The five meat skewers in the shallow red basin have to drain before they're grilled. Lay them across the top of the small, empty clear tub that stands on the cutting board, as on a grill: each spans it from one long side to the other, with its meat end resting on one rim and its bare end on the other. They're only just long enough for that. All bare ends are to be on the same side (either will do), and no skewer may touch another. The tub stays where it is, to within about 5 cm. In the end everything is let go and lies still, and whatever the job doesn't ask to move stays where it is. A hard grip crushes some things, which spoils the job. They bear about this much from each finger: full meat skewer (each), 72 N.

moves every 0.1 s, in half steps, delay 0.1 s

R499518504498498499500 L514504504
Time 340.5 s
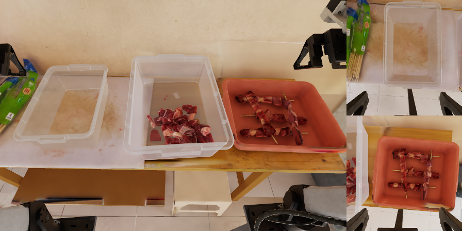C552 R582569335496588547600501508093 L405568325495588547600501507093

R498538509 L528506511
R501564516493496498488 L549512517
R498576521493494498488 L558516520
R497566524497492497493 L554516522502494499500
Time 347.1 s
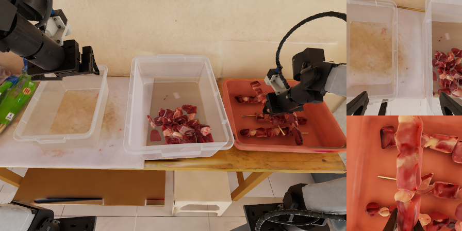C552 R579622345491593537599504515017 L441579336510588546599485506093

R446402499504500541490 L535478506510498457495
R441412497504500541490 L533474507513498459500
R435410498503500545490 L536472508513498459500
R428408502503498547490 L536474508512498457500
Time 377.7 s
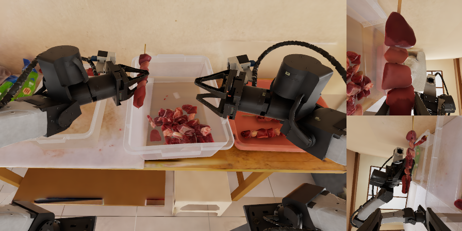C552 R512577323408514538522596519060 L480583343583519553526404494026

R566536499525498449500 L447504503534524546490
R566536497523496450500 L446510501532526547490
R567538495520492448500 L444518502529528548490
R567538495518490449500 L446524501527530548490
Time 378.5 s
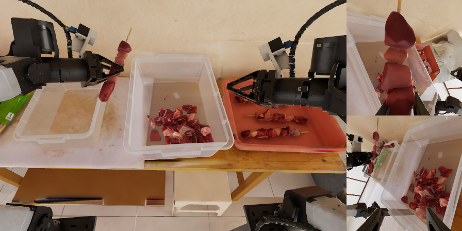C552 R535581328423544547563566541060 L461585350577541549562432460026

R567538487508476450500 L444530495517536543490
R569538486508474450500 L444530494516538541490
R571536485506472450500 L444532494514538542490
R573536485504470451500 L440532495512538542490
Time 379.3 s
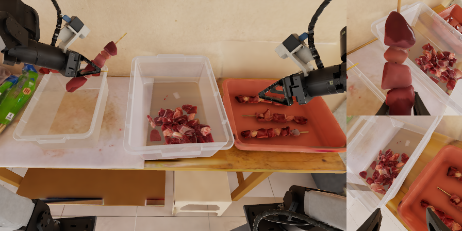C552 R560586331443571541574523562060 L441590357565564540567475430026

R578534483493458456500 L435532490506542536490
R580536481492458459500 L437532491506542534490
R573544480489456464500 L436532489505542532490
R568552482488454466500 L436532489505544532490
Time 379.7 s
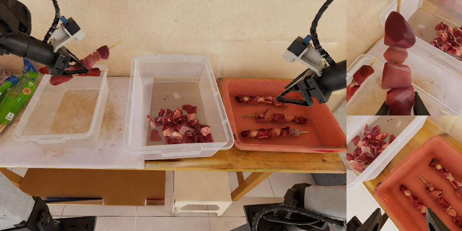C552 R573590333454582535566505575060 L430593361557574536557497418026

R563566486487450469500 L435530490505544530490
R559574487486450473500 L435530490502544529490
R555576490487450477500 L436532489501544525490
R552570491488454481500 L444530485498542521490
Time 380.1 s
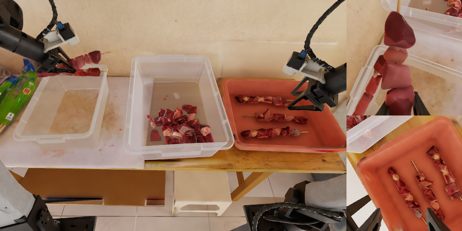C552 R583598334461589523547498588060 L418596365548581534539515409026

R541556492490462486500 L456528479496534514490
R535548490489468491500 L468524476494530508490
R528540490490472495500 L476522476493526504490
R524536489491478496500 L479520479492522502490
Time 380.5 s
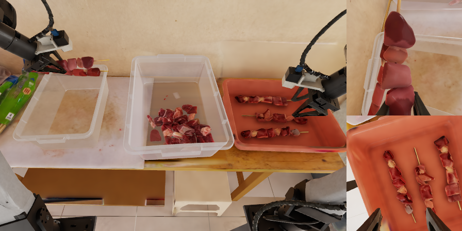C552 R590607335465593515529495596060 L410598367542585532521525405026

R519530488489482499500 L485520477489518499490
R514526485489486499500 L488520474487514498490
R511524486488488501500 L491518476486510496490
R510524485488490501500 L493518475486510494490
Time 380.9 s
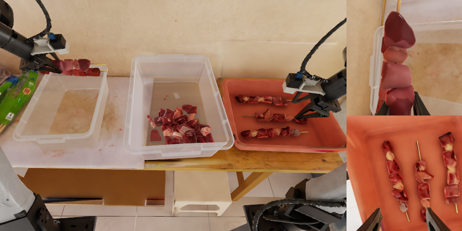C552 R593610336467594512519494598060 L406599368540587531511529405026

R510524485486492502500 L493518475488508493490
R510524485486492502500 L493518475488508493490
R508520483487494504500 L494518473485506492490
R503516482487498504500 L500518473485504492490
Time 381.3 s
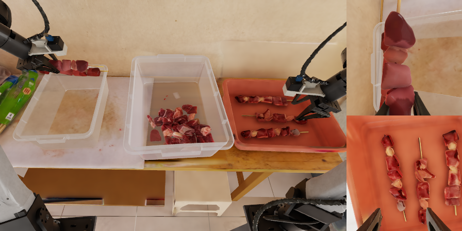C552 R595612337468594510513494599060 L404599368538587530506531405026

R501512481487500504500 L505516474485502490490
R498510480487502506500 L507516473482500489490
R498510480487502506500 L507516473484500488490
R496510480485502506500 L509516472484500488490
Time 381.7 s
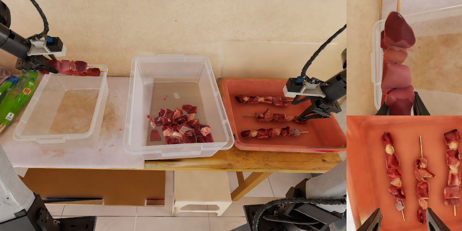C552 R595613337468594510512493599060 L403600369538588530504531405026

R494508481487502506500 L509514472484500488490
R495506483488502503500 L510510478486500489490
R496500487492502502500 L510506485491500490490
R497500490 L508500493496500493490
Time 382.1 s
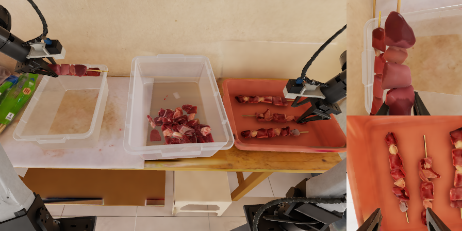C552 R595614335466594506512498599060 L403602366540588524505524403026

R498500494 L506492498
L502492501
L501494502
hold
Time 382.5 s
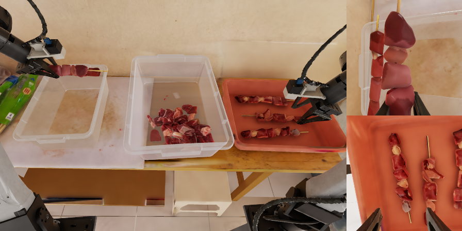C552 R595614334466594504512500599060 L404601365543587523506523403026

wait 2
R496520501500492500500 L499510502
R492540500500486500500 L499520502
R487568500500476500500 L499536504
R483588499502468499500 L499548504501502502490
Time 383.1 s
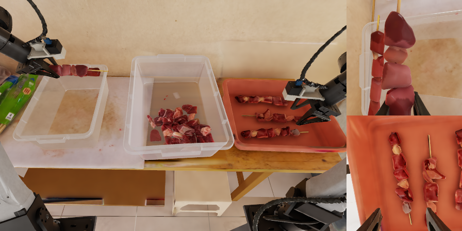C552 R595616334465594503511501599060 L404603365543587523506523403026

R485580505504468499500 L497540505
R488580510508474498500 L496536509506502505490
R491584513510480497500 L497536511507502504490
R493570510510486497500 L498526509506502505490
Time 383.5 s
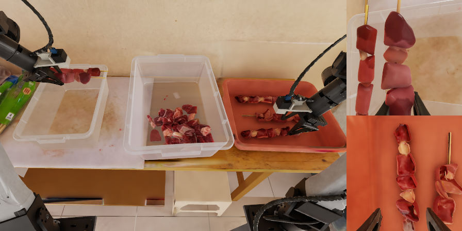C552 R593629332464593497501503600060 L404610365544588521505521402026

R495562512508488498500 L498520509506502505490
R498556515510490497500 L499516511506502505490
R497548511508492498500 L500520506
R493542506506492498500 L501518504
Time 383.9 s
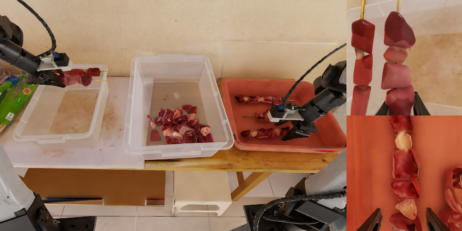C552 R593638333464593498499502600060 L404614366543587523505523403026

R493526506506492498500 L502514501
R493516506506492498500 L502512499
R492510502504492499500 L503512497
R491510498502492499500 L503512497
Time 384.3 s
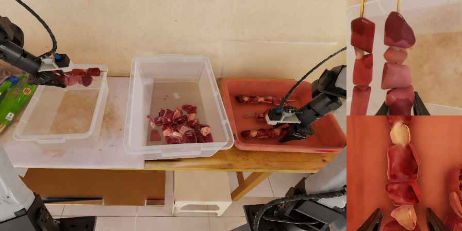C552 R593641334465594499499500600060 L404614367543587523505524403026

R489510497500492500500 L503510497
R489510497500492500500 L502506499
R491508498500494500460 L502502499501502502514
R495506497500496500460 L500500500501502502514
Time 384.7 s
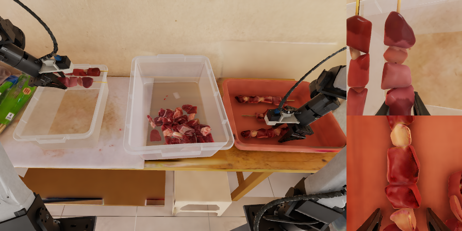C552 R592642334465594499497500600050 L404616367543587523505523403026

R496506495500498500460 L498500501501500502512
R498506499500498500466
R498504499500498500467
R498504499500498500467
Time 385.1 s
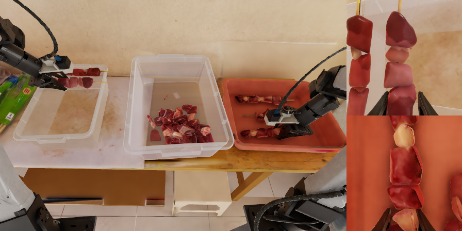C552 R592642334465594499496500600035 L404616367543587524505524403038

R498492499 L500482492
R498478499 L499466488
R498446499500502500490 L501432481499496498500
R498412499500506500490 L501398477501490498500
R495378504502518501490 L503384476504478493506
R489358505505528503490 L504386472504466484506
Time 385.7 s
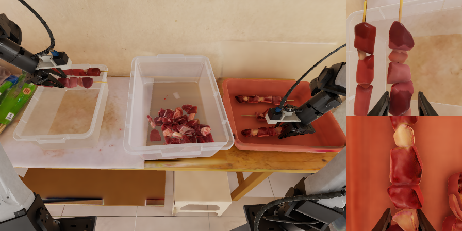C552 R592637334466594498496501600035 L404609366543587523506523403039

R476362503502540508490 L511406472501456477508
R462376499500548515490 L516428477500452471505
R462408497499542517490 L518458484498462473500
R455410503500544521490 L528470496500464471500
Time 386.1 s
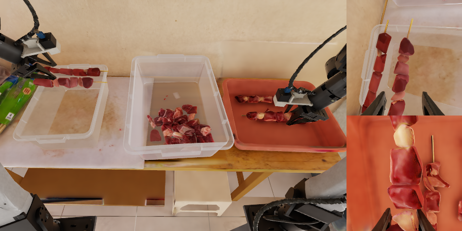C552 R592620335467594506511498599035 L406596361544584532525524406048

R451404510502548522490 L535474500503462468500
R455412515504540520490 L534476501504468472500
R451402517507542523490 L541466505506468471508
R449398517506546527490 L546460509509466468508
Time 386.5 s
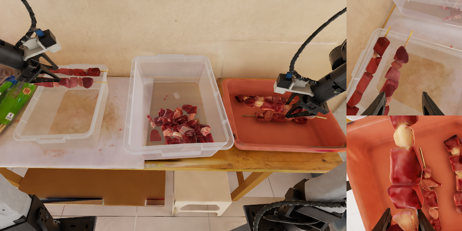C552 R587612336464593510528501596035 L410595358548579538543517411050

R456410513505540526490 L542468508506472471500
R448406513507542531490 L546466507505472467505
R439404514506544536490 L549464511506468463500
R421406515506548542490 L559468503504468455506
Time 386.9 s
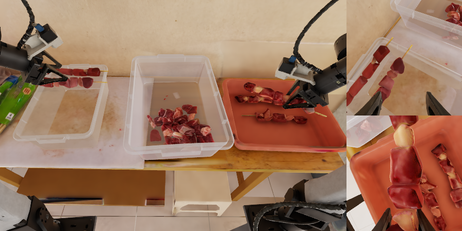C552 R582603338458589516545505589035 L416593356552573545557510418059

R409410516507548544490 L563462502502468451500
R400422513506548548490 L560456507502468449505
R395436512503548553490 L559454510501470448500
R396446514500546556490 L559456510499472446505
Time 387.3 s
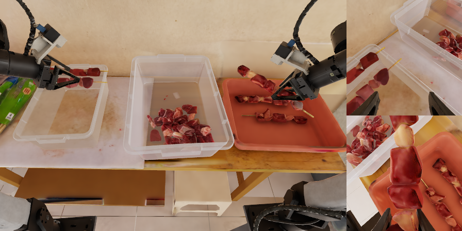C552 R569595338449583524561514578035 L426592353559563551570493429066

R397444520500544556490 L559454508496474445500
R399440525502542558490 L557454508494476445500
R402436527503538560490 L556452506494478443500
R402432529501536560490 L556452506494480443500
